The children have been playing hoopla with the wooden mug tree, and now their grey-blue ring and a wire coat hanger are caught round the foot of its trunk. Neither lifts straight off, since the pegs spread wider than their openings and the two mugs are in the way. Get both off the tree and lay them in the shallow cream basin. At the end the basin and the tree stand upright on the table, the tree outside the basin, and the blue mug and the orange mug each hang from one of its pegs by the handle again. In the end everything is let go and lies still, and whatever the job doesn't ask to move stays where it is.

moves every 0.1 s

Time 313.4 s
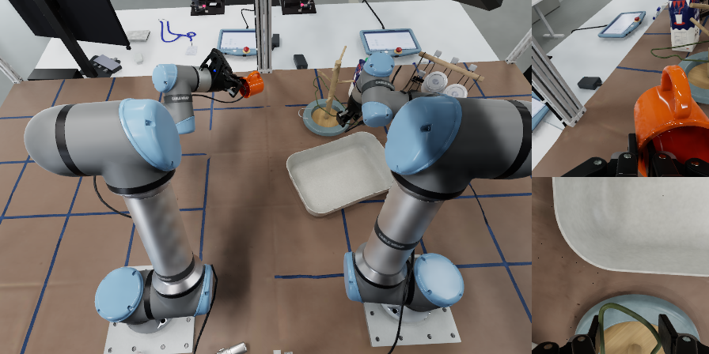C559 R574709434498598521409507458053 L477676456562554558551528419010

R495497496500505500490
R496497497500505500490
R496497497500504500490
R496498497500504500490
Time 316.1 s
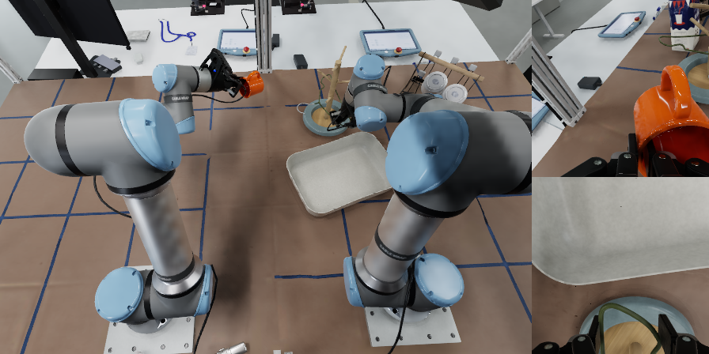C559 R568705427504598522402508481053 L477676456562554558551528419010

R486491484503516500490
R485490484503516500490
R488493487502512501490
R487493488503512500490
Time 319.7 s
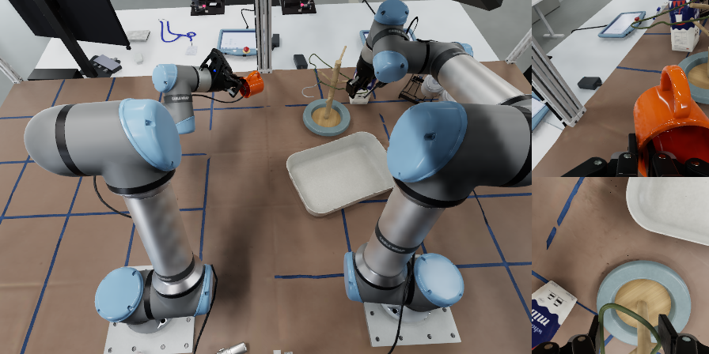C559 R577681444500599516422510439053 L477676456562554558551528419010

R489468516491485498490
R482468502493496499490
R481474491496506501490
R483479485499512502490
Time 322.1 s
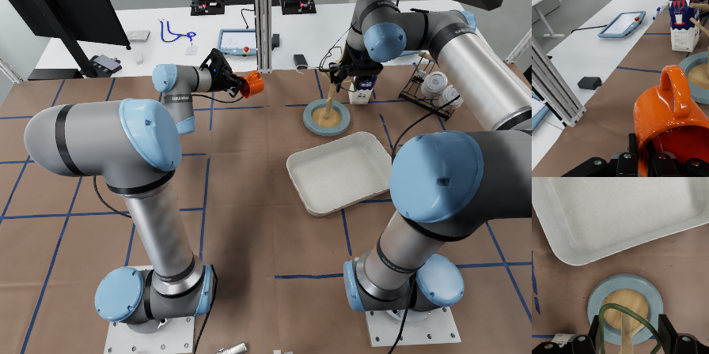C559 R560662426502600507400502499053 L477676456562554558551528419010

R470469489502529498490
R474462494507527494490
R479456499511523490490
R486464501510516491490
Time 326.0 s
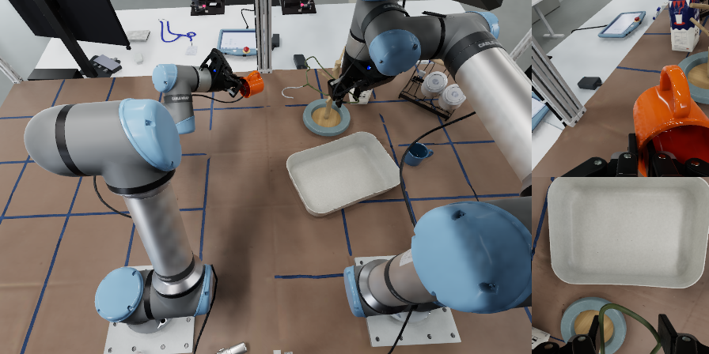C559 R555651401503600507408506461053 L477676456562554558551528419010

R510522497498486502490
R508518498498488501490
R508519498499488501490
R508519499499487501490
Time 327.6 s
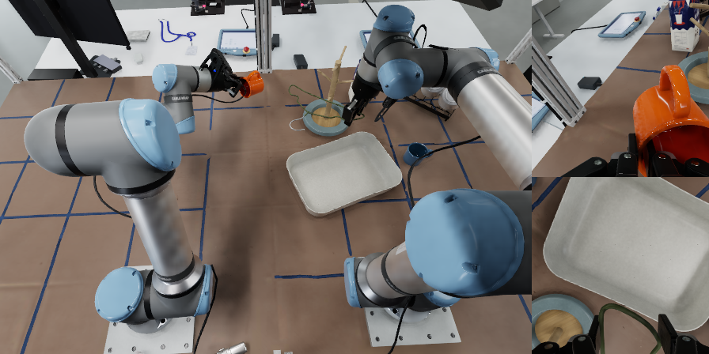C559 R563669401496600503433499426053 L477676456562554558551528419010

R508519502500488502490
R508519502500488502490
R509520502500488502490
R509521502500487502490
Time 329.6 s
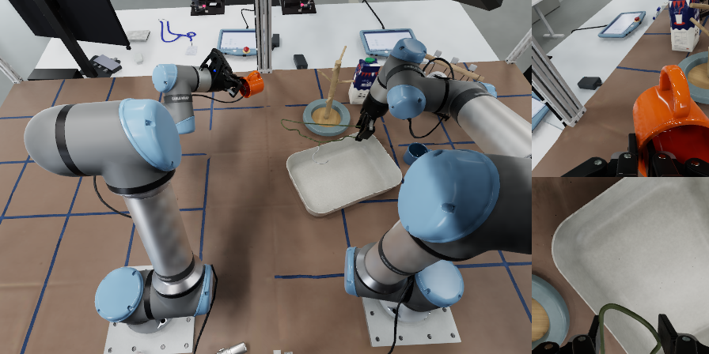C559 R573691404486599501481498402053 L477676456562554558551528419010

R509518502501488502490
R509519502501488502490
R510519502502488502490
R511520503502487503490
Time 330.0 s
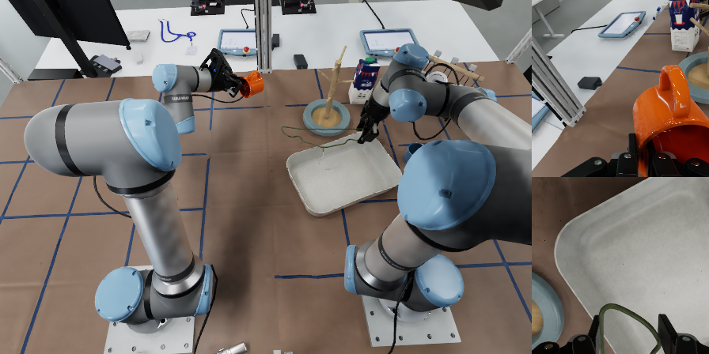C559 R576695405485599500491499400053 L477676456562554558551528419010

R512521503502486503490
R510518502502489502490
R510517502502489502490
R509516501502490502490
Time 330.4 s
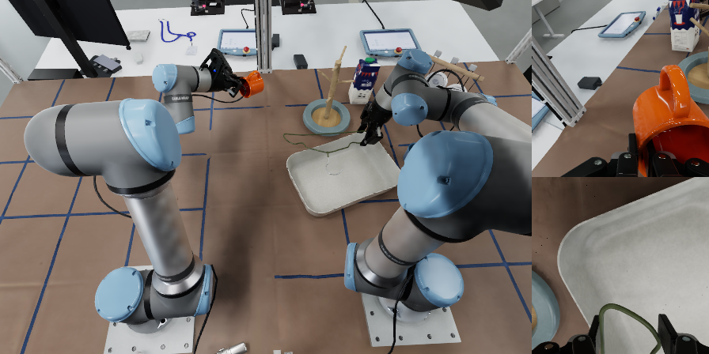C559 R578699406483598501502501400053 L477676456562554558551528419010

R509516501501490502490
R509516501501490502490
R509515501501490502490
R508514501501491502490
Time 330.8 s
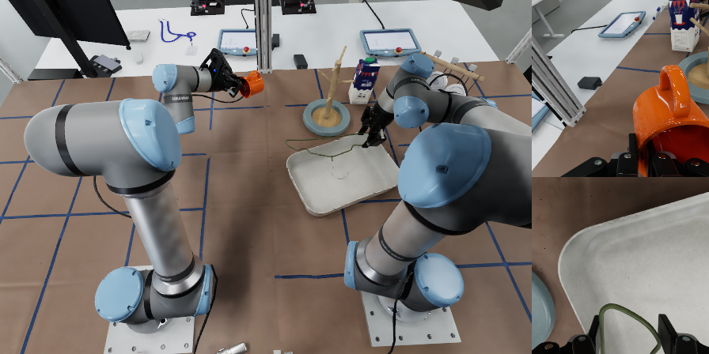C559 R580702406481598500510502401053 L477676456562554558551528419010

R507512501501492502490
R507510500501493501490
R507509500501494501490
R507508499501495501490
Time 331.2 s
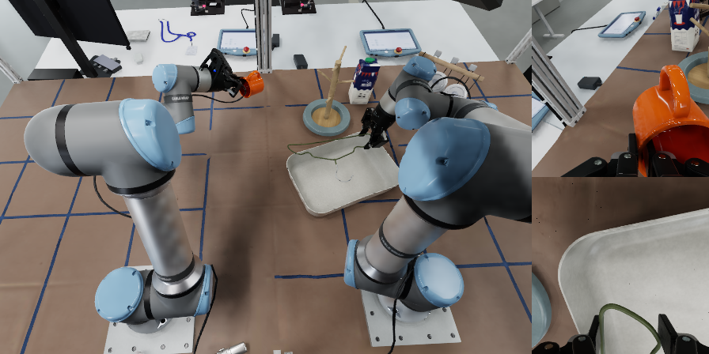C559 R582704406480598500516504401053 L477676456562554558551528419010

R507507499501495501490
R506507498501495501490
R506506498501496501490
R505506499501496501490
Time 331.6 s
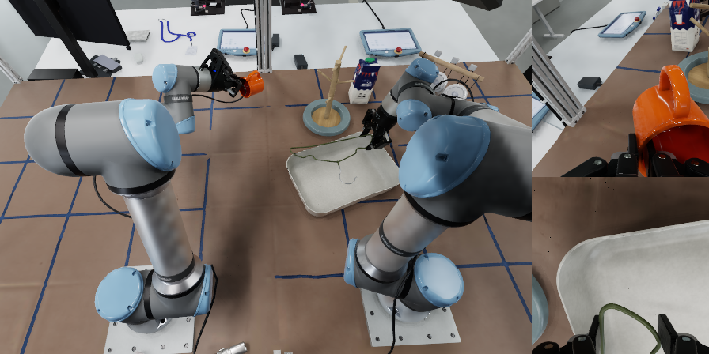C559 R583705406479598500520505402053 L477676456562554558551528419010

R505506499501497501490
R504505499501497501490
R504505499501497501490
R503505499500497501490
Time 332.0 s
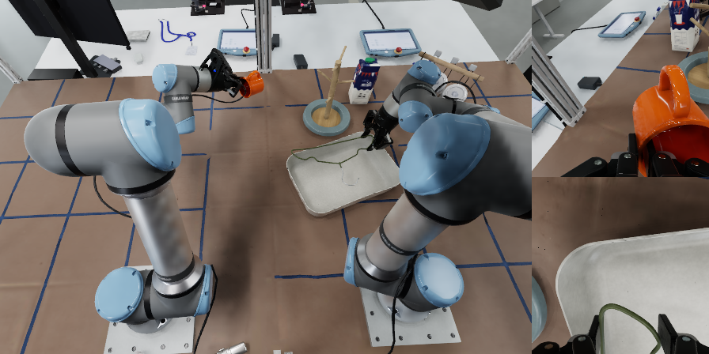C559 R585706406478598501523506403053 L477676456562554558551528419010

R503504499
R503504499500497501490
R503504499
R503504499500497501490
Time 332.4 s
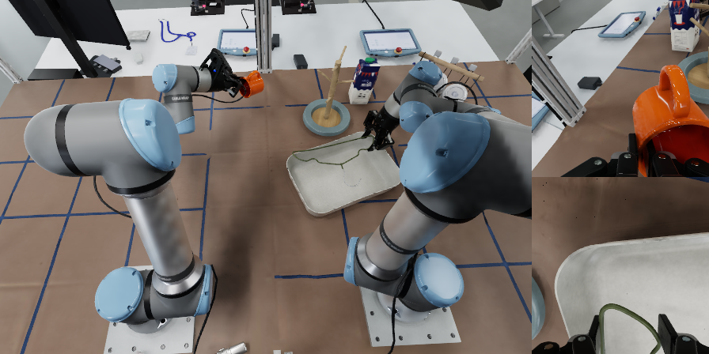C559 R585707406478598501525506403053 L477676456562554558551528419010

R503504498
R503505498500497500490
R504505498
R503504499
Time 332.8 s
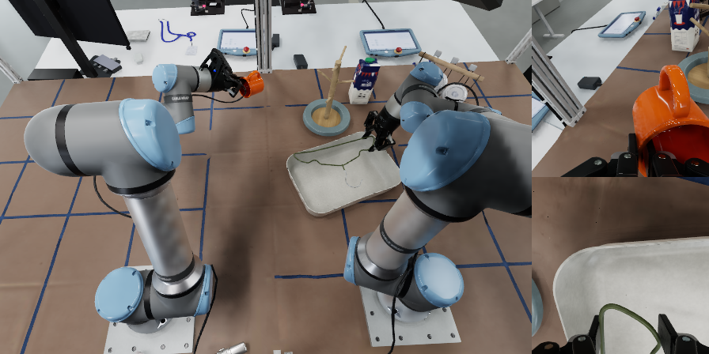C559 R586707406478597500527507404053 L477676456562554558551528419010

R503503499
R502503499
R501503499
R501502499
R500502499
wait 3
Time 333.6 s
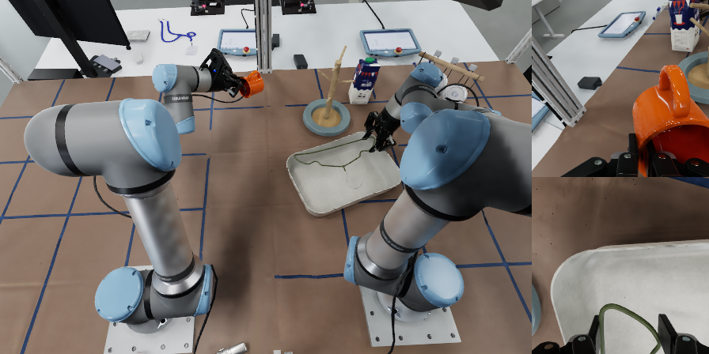C559 R586708406478598500528506404053 L477676456562554558551528419010

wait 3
R501514502
R502546502501500501490
R501576500
R500583498
R499566497
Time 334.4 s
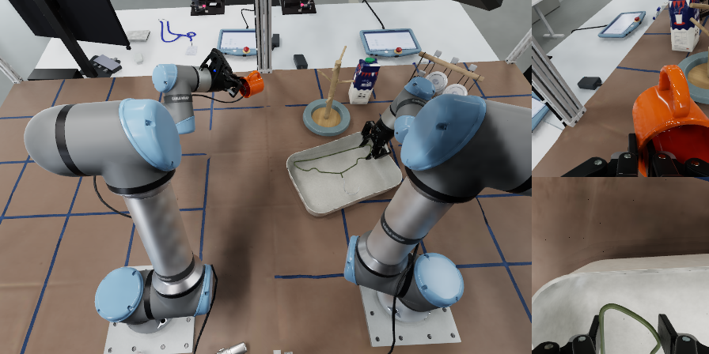C559 R587722406477597501528507404053 L477676456562554558551528419010

R499544497
R499524498
R500512499
R500505499
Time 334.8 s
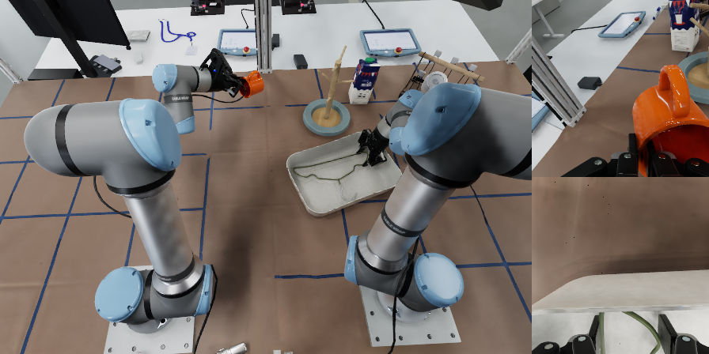C559 R587731405477597501528507404053 L477676456562554558551528419010

R500502500
hold
hold
hold
hold
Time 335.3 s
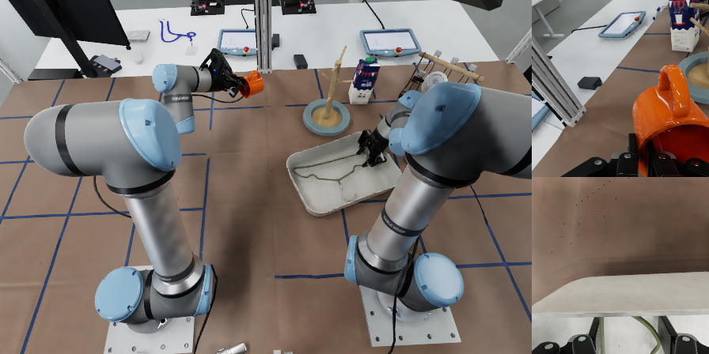C559 R587731405477597501528507404053 L477676456562554558551528419010

R500499500500499499514
R500499500500499499511
R500498500500499499511
R500498500500500500511
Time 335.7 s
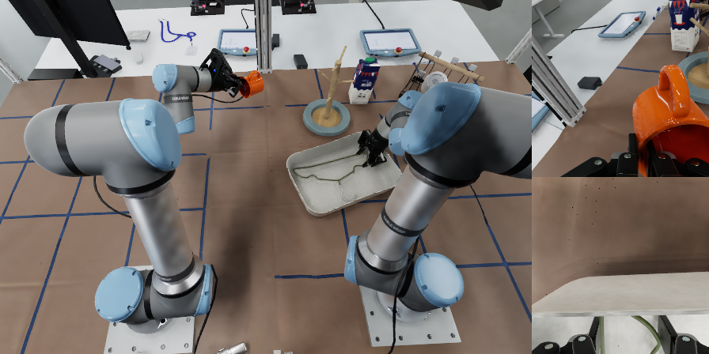C559 R587731405477597501529507404059 L477676456562554558551528419010

R500496500500500500511
R500495500
R500481500
R500467500
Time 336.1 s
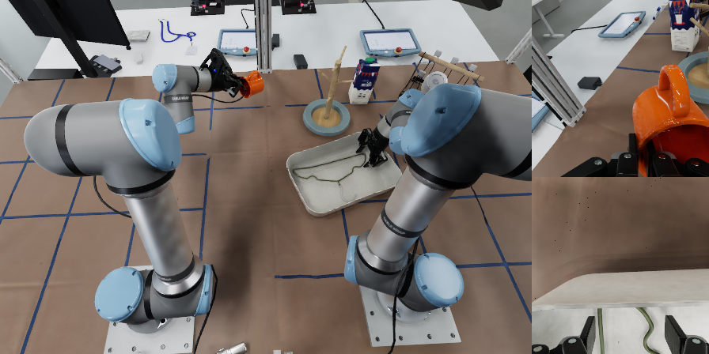C559 R587729405477597500529507404063 L477676456562554558551528419010

R498451509500500500495
R496439518500500500495
R493432526500500500495
R492427532
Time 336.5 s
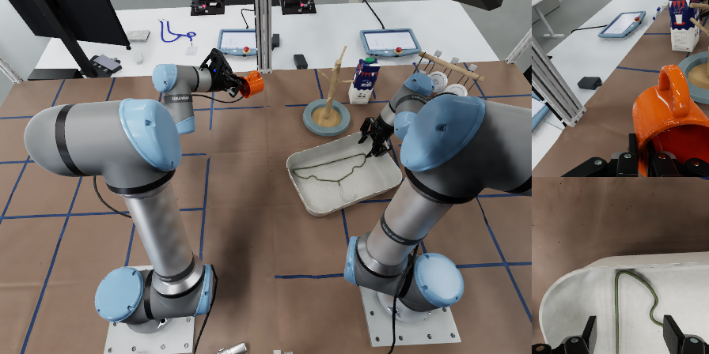C559 R586716409478597500529507405060 L477676456562554558551528419010

R491425534
R491424536
R493442527
R495460518
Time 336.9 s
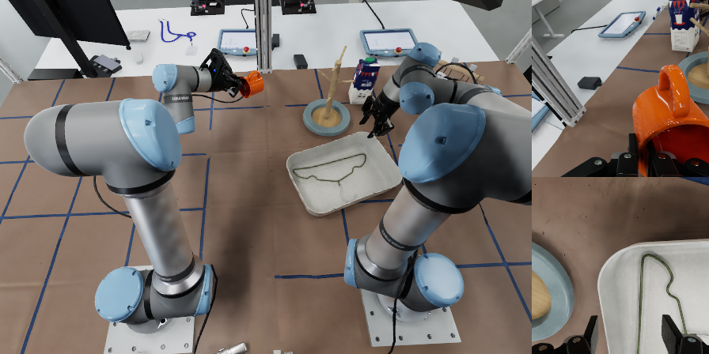C559 R584699417478597500529507405059 L477676456562554558551528419010

R497478510
R498489505
R499495503
R499498501
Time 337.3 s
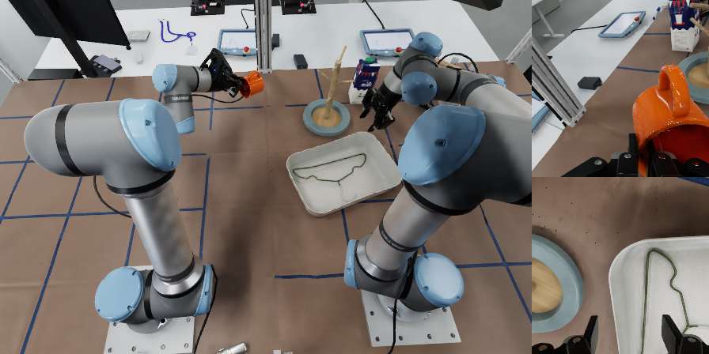C559 R583694419478597500529507404059 L477676456562554558551528419010

hold
R500502499
R500502499
R500503499
R500502499
R500502499
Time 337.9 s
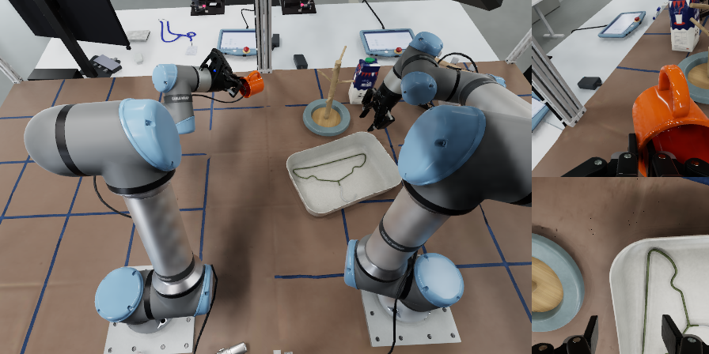C559 R583695419477597501529507404059 L477676456562554558551528419010

hold
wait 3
R500503505501498500500
R499511517505491500500
R496524534509482499500
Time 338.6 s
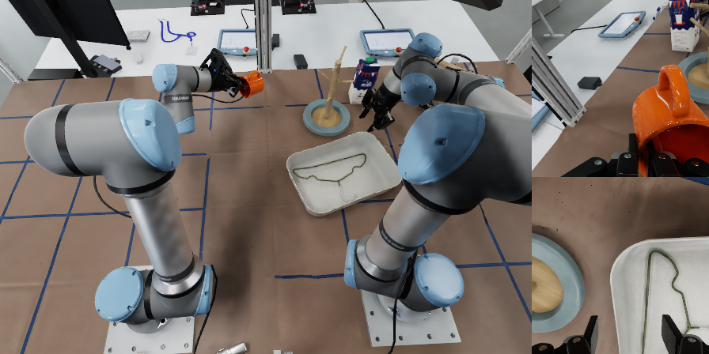C559 R583696420478597501531508405059 L477676456562554558551528419010

R492538552514472498500
R487550565518463497500
R483559571520458496500
R481562570520457496500
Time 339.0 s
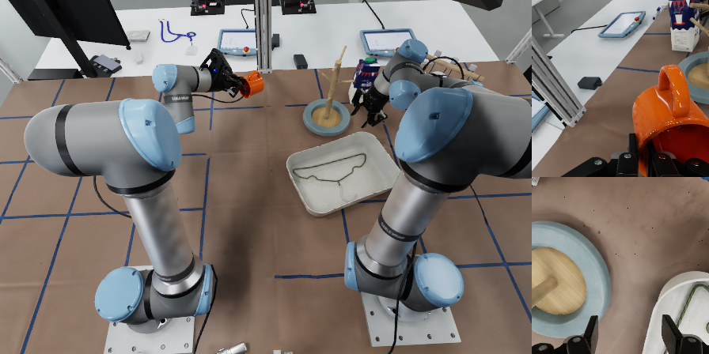C559 R580706433478597508555519419059 L477676456562554558551528419010

R480559562519461496500
R483547547515469496500
R488532531510479497500
R492520518506487498500
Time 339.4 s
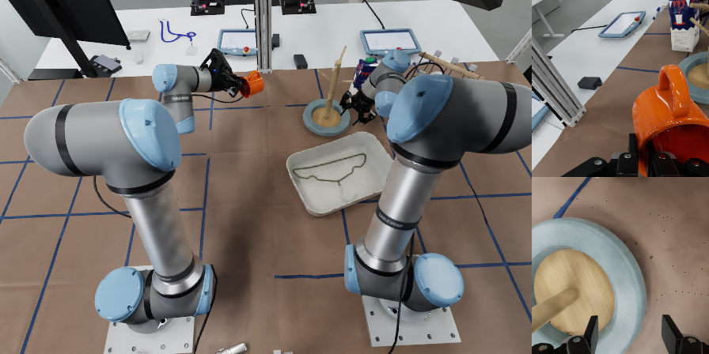C559 R576718446478596515576527440059 L477676456562554558551528419010

R496510510503493499500
R497505505501497500500
R498503503
R499501502
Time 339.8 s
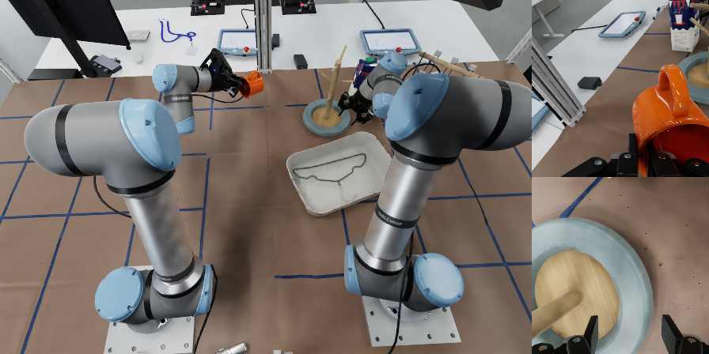C559 R576720447477596516578527444059 L477676456562554558551528419010

hold
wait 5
R500504499
R500508500
R500511500
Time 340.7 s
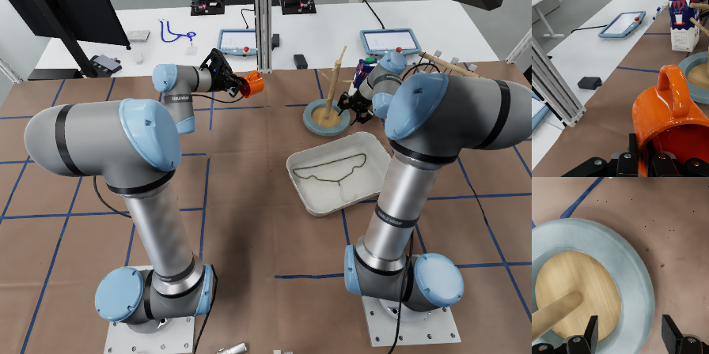C559 R575721448477596516578528444059 L477676456562554558551528419010

R500513501
R500513500
R500512500
R500512500
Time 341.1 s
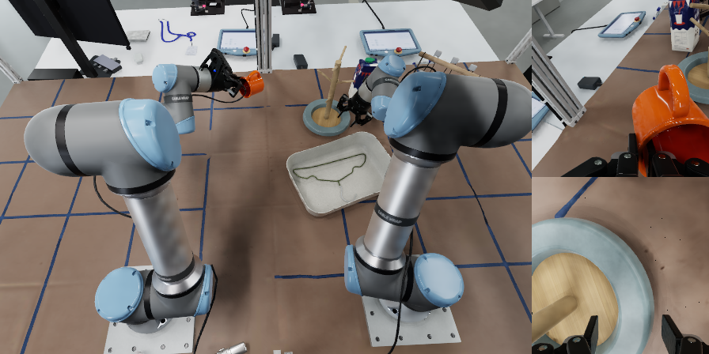C559 R576724448477596516578528444059 L477676456562554558551528419010

R500511500
R500510500
R500509500
R500509500
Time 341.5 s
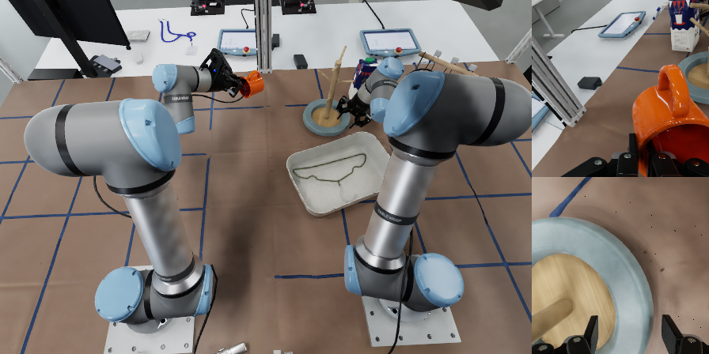C559 R576726448477596516578528444059 L477676456562554558551528419010

R500508500
R500507499
R500507499
R500506499
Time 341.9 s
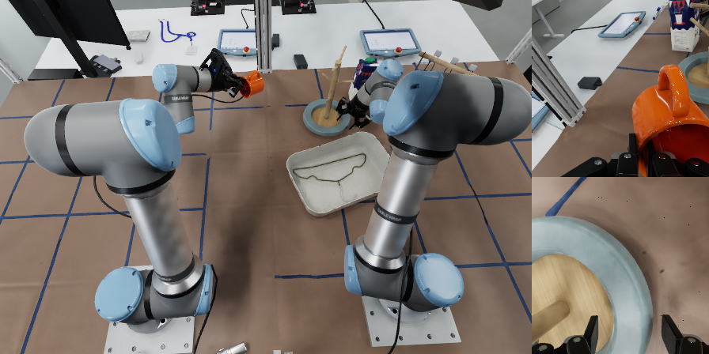C559 R576727448477596516578528444059 L477676456562554558551528419010

R500506499
R500505500
R500505500
R500505500
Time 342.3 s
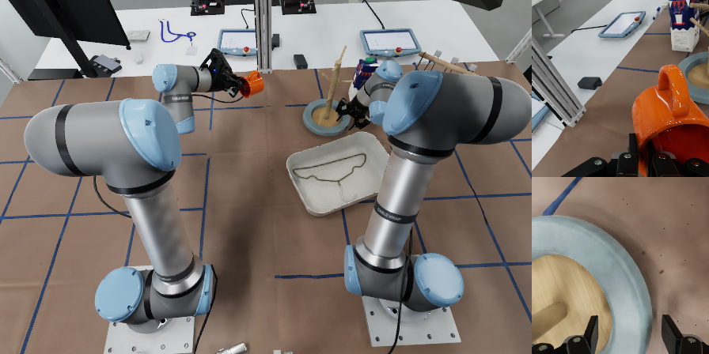C559 R576729448477596516578528444059 L477676456562554558551528419010

R500505500
R500505500
R500505499
R500504499
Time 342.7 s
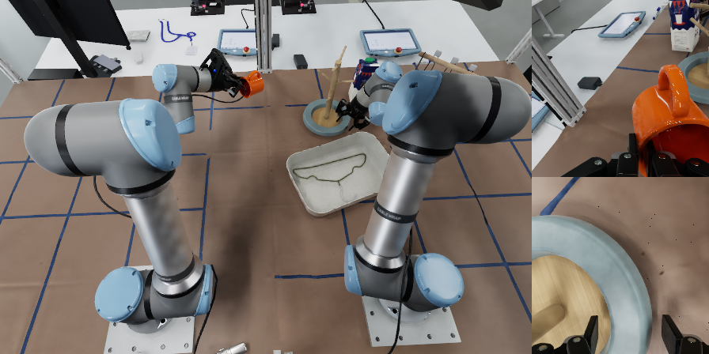C559 R576729448477596516578528444059 L477676456562554558551528419010

R500503499
hold
R500501500500500500460
R500500500500500500460
